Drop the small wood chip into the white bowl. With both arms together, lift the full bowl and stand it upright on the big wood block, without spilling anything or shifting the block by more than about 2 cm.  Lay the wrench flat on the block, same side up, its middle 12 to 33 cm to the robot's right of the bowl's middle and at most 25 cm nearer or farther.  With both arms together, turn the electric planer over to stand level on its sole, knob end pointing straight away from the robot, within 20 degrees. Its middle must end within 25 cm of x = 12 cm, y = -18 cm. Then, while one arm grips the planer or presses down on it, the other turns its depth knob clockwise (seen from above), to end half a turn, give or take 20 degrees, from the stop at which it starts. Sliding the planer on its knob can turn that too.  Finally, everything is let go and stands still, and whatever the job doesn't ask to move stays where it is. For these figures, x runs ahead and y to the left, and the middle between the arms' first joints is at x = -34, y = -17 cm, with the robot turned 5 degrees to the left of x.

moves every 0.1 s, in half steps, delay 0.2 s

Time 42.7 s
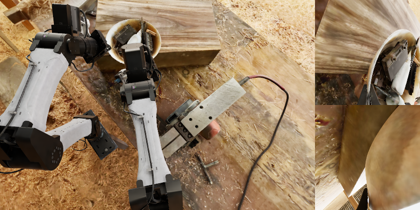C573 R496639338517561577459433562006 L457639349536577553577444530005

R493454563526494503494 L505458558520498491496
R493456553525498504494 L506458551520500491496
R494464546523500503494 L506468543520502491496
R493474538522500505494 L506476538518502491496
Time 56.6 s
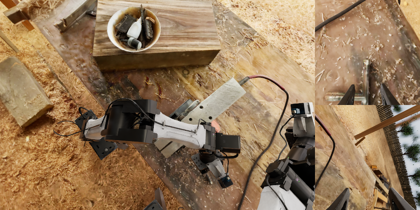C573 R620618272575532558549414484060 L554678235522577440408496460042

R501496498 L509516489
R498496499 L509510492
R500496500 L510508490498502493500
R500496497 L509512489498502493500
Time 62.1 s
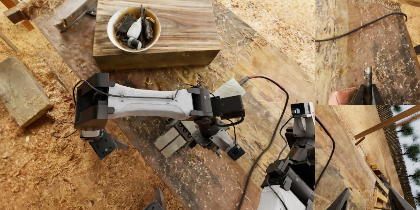C573 R620618272575532558549414484060 L552647259541575449420502439014

R498496499 L498426576507476488490
R498496499 L502420584508476486490
R500496500 L505410599509472482490
R500496500 L506412585509476482490
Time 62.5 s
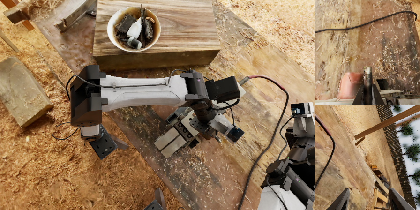C573 R620618272575532558549414484060 L552645270545576453427501431014

R500496500 L505420583510476485490
R500496500 L505422583508476486490
R498496499 L506422597508472486490
R498496499 L505434583507476488490
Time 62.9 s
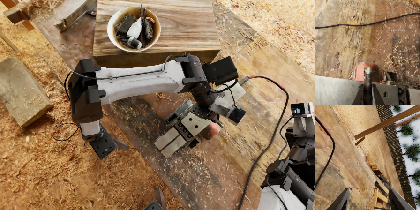C573 R620618272575532558549414484060 L553640282552575459435503424014

R500496500 L505448586508476491490
R500496500 L507458587505476494490
R498496499 L510458600505472494490
R498496499 L506458585505476494490
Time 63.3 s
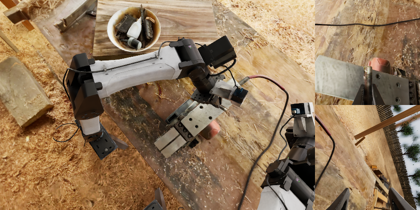C573 R620618272575532558549414484060 L554635293558573465444506418014

R500496500 L505456583505476494490
R500496500 L504458585505476494490
R500496500 L507458600505472494490
R498496499 L501460585505476494490
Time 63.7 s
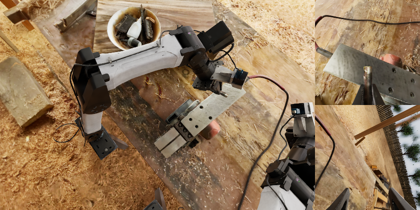C573 R620618272575532558549414484060 L555635304561573470452505413014

R498496499 L500464587504476495490
R500496500 L500466587505474497490
R500496500 L502466599505470497490
R498496499 L496466584505474497490
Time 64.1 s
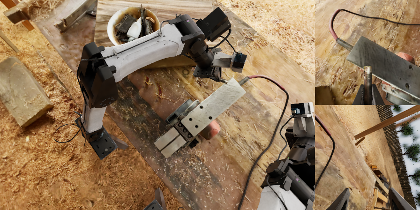C573 R620618272575532558549414484060 L557635317564573476462503408014

R500496500 L490472587505472497490
R500496500 L487476590504472498490
R498496499 L487478602506468499490
R498496499 L490474589507472498490
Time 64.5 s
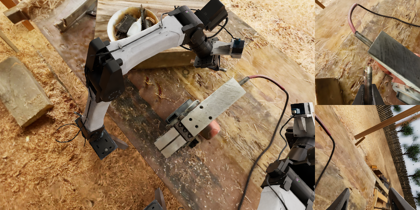C573 R620618272575532558549414484060 L557637329566573481472500404014

R500496500 L481480587507470501490
R500496500 L478484588506470502490
R500496500 L477486599507466501490
R500496500 L478482588507472501490
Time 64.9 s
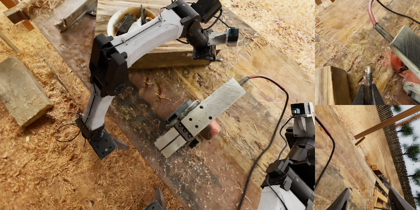C573 R620618272575532558549414484060 L556640339566574487482498402014

R500496500 L476490584507472501490
R500496500 L483490579508474499490
R500496500 L484490574508474499490
R500496500 L485488573510476498490
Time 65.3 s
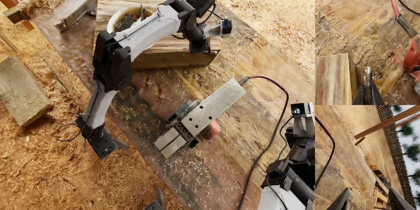C573 R620618272575532558549414484060 L553644350565576492494495400014

L488476560512480497490
R500496500 L493474551514486496490
L495478542514488496490
L494484539514488496490
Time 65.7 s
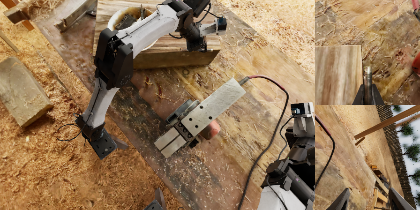C573 R620618272575532558549414484060 L551649356564577496502492400014

L491490537512488497490
L488496534511488499490
L485500532509488502490
L481502531506488502490
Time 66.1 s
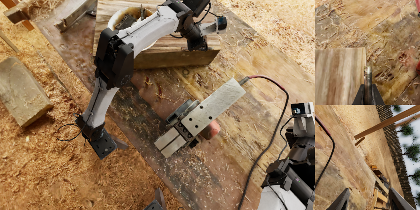C573 R620618272575532558549414484060 L552650358565576498503495400014

L477504528505488504490
L476504527506488505490
L477504525506488505490
L477504525505490507490
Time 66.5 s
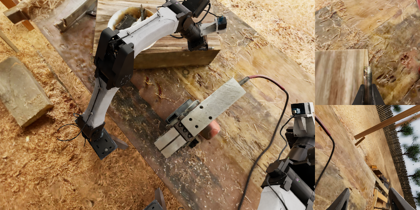C573 R620618272575532558549414484060 L553650359567574499504496400014

L477504525505490507490
L477506525505490507490
L477506525505490507490
L477506525505490507490
L477506525505490507490
L477490525505490507490
L477474525505490507490
L477476528505490507490
L478478531505490507490
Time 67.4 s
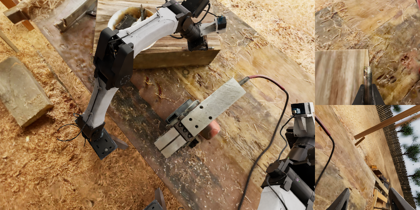C573 R620618272575532558549414484060 L553650359567574500504496400014

L478484531506490505490
L479490529507490503490
L479492529507492503490
L479498529507492503490
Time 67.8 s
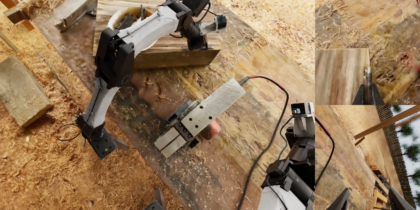C573 R620618272575532558549414484060 L553650359566575499505494400014

L480504528507492503490
L480504528507490503490
L480504525506490505490
L477504522507490508490
L477504522507490508490
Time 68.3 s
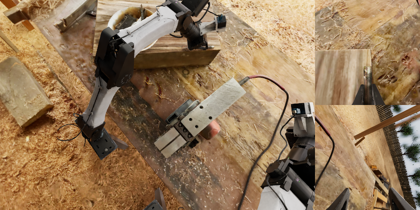C573 R620618272575532558549414484060 L553650360567574500504495400014

L477504522507490508490
L477504522507490508490
L477504522507490508490
L477504522507490508490
L477504522507490508490
L477504522507490508527
L477504522507490508527
L477504522507490508521
L500500500500500500500
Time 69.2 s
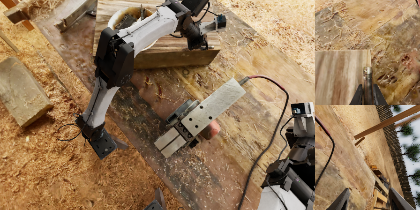C573 R620618272575532558549414484060 L553650360568573499504495400029

L500500500
hold
hold
R490508502509500515500 L498470506
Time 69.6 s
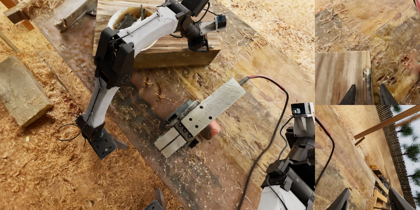C573 R620618272575532558549414484060 L554650360569573499504495400039

R478518505519498528500 L497440510
R478518505517498527500 L497440510
R474524507518498532500 L487422494500498503500
R472534506518496535500 L473416479498496506500
R468544508517496539500 L469404472497492510500
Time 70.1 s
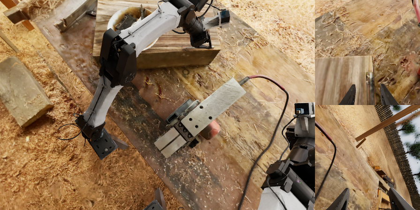C573 R619617272574532560553418478060 L555645361568573498504494400039

R472540506512496533500 L473426479498494509500
R472544503514496534500 L461460459493488518509
R469546503514496537500 L445498441487484528509
R466552504516496541500 L433502423487480533505
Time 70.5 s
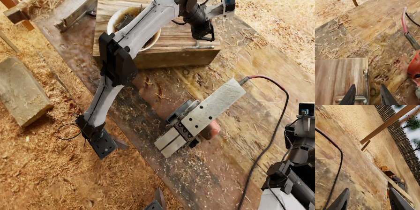C573 R617617273570534563562427471060 L553632359568573499505495400042

R470554502510496536500 L451460440498484519500
R469560501510496539500 L451430443506484512507
R469562501511496540500 L447428445507480513507
R464564500513496544500 L434448429501478521500
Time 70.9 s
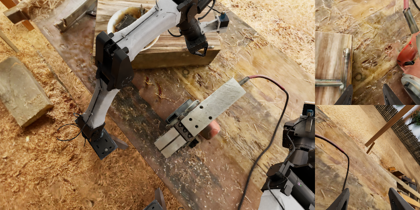C573 R614617274566535566569436466060 L546642349554584493512484402048

R470558499511496537500 L444456448502482517500
R471556497511496537500 L447462445505482517507
R468556498513496538500 L444468442506478518507
R466558498513496541500 L434470429507476521500
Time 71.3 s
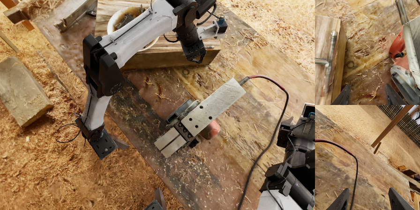C573 R611621275560538570577449462060 L539637339546589495520484403056

R470552499511496537500 L447460445510480513500
R470550499511496537500 L449458446514480511508
R467552499513496538500 L446466446516476513508
R464556500515496543500 L438474437517474517500
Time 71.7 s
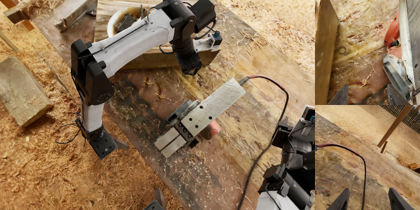C573 R608623276554540574583462459060 L532639328535594496529485405063

R470552499512496536500 L452470451517478511500
R472546500512496536500 L454468452522478508507
R472542500515496535500 L449474451524474509507
R468542502518496538500 L441480445527472511500
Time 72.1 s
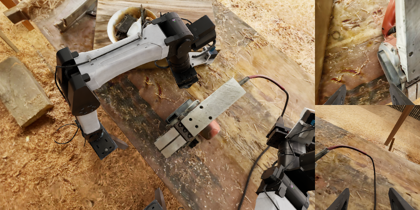C573 R605626276548542577588476458060 L526639316526597501536491407070

R472542500515496533500 L456472459525476504500
R470540502515496533500 L457476461527476501507
R470536502516496534500 L453482460530474498507
R468538502518496538500 L446486449534472499500
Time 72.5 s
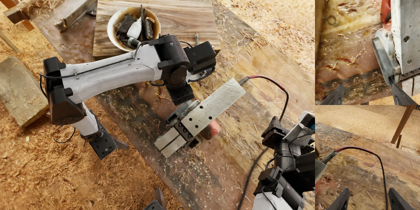C573 R603629277543541581590491457060 L520641305518598509542501409077

R472536500515496533500 L462478462531478494500
R472536500515496533500 L467476468533476488507
R470536499516496534500 L465482467535474485507
R467538499517496537500 L458490456539474483500
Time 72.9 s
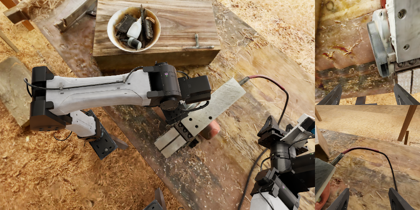C573 R600631278537539584590506457060 L514644294513597520547512412083

R472536500515496533500 L471482466533478481500
R472532500515496533500 L474482474533476475505
R470534502516496534500 L477484474535476469505
R467540499518496538500 L471490459539478467500
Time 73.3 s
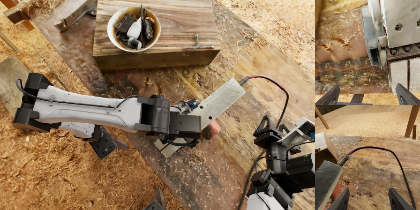C573 R597633278532536587589520459060 L508647283514594533550522416089

R473538499513496531500 L480482471532482469500
R472536500514496534500 L485482477530482463500
R470536502517496537500 L486488476529482457500
R468544502517496539500 L485494465529486457500
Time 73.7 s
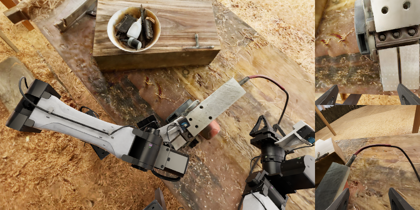C573 R594635279528532590586534461060 L505651272520587545555528421093

R463552501521494545500 L491496454527492450500
R461552504522494549500 L498498455526492442500
R468550505517494542500 L501494473523492449500
R467554507518494545500 L505494468521496445500
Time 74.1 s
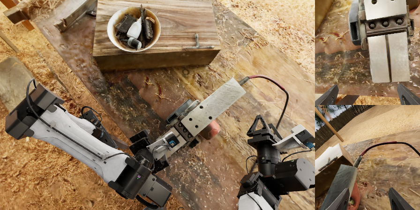C573 R591636279524527593581547465060 L501654263530580552558528424093

R464556507521492548500 L510494462519498441500
R465556505516492541500 L508490471519500448500
R462558506518492545500 L531502494515500453500
R461552507521494548500 L552510521511500455500
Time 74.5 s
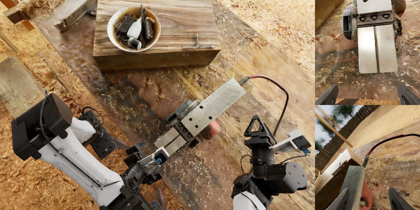C573 R588638280520519596572564473060 L499660255544568559562524426093

R465550505517494539500 L550502527512500463500
R461552507517492542500 L539488516510502472500
R455548508522492546500 L530468501508504478500
R452552512526492551500 L522464502508504483500
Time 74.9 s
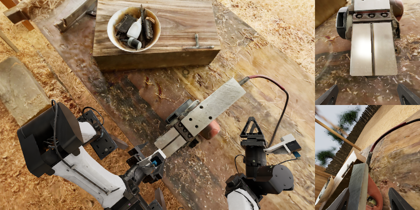C573 R585642280517511598558579482060 L502668254554557562566517427093

R449556518526492554500 L517466508512502489500
R460542527519492543500 L512466510512502489500
R473528530515496530500 L512466510513502490500
R486518527508498519500 L511466512513502490500
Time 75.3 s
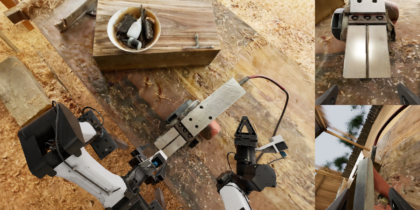C573 R581646282513502599543590492060 L504668253556556560566513426093

R496520527504500514500 L511466512513502490500
R500524526500502513500 L512466510512502489500
R500532523497502513500 L512466510512502489500
R497538520496502512500 L512466510512502489500
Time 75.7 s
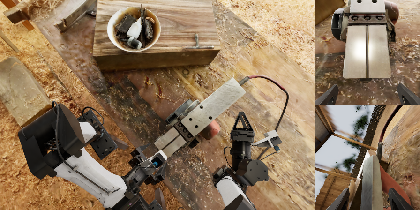C573 R578646287510495599534594502060 L504668253556556560566513426093

R498542519496502512500 L511466512512502492500
R498542519496502512500 L511466512512502492500
R499542514494500511500 L510468510512502492500
R498540509494500511500 L508470509511502493500
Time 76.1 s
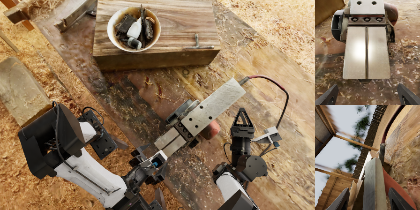C573 R578645290511493599532595503060 L504667253557555561566513426093

R496538505492500509500 L508470509509502492500
R496542502492500509500 L508472509508502493500
R496542502492500509500 L508472509509502495500
R495542503492500509500 L507472508508502493500
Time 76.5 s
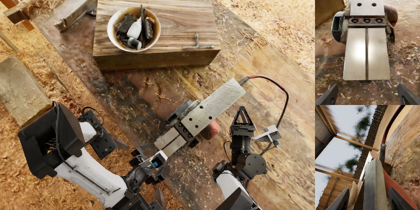C573 R578645292511492599532595504060 L504667254558555561566513426093

R495542503492500509500 L507472508508502493500
R496542502492500509500 L507472508508502493500
R496542502492500509500 L507472508508502493500
R495542503492500509500 L507472508508502493500
R495542503492500507500 L507472508508502493500
R495542503492500507500 L507474508508500493500
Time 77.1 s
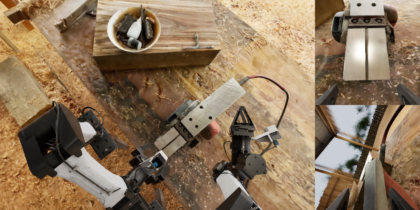C573 R578645292511492599531595504060 L504667254558555561566514426093

R495542503492500507500 L505478507505500494500
R495542503492500507500 L505482504
R495542503492500507500 L504486501
R496536502492500507500 L503488500
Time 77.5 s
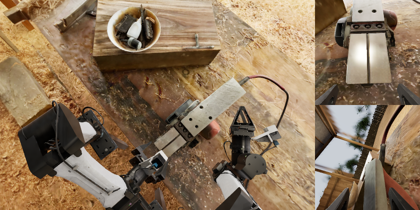C573 R578645292511493599531595504060 L505665255559551563565516426093

R497524500496500505500 L503490500
R498514499 L503490500
R498512499 L504490498
R498510499 L504490498
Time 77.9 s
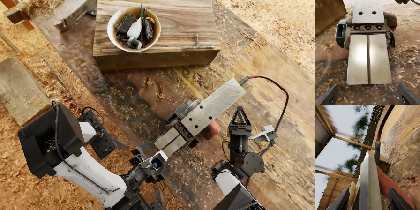C573 R577649292511495599529596502060 L505665255559550563565516426093

R498506499 L503490500
R497506497 L504490498
R497506497 L504490498
R497506497 L504490498
R498506499 L504490498
R500504516 L514500508
R504502534 L523510519
R505500548 L528520525
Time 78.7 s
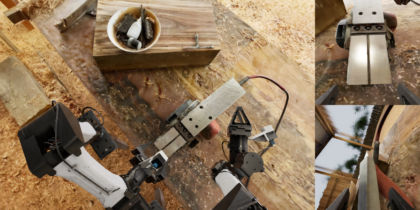C573 R578649292511495599529596502060 L505665255559550563565516426093

R508498547497502500500 L525526523
R508504537 L523526513
R511510522495504503500 L519518502498506496500
R511514519495504503500 L514516501498506496500
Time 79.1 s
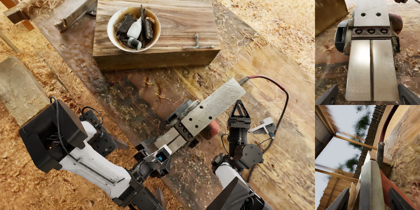C573 R577648299510493599530595504060 L508666260558550564567516427093

R511514519495502503500 L512516504
R508510522 L512514507
R507506521 L514512508
R507506521 L512512507
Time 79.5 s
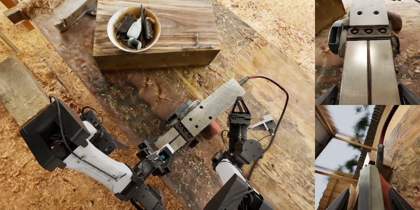C573 R578648302511494599529596503060 L511668261559550563566515426093

R507508521 L512514507
R506510515 L507512503
R504512508 L504508501
R503512505494502501493 L501508498500502497493
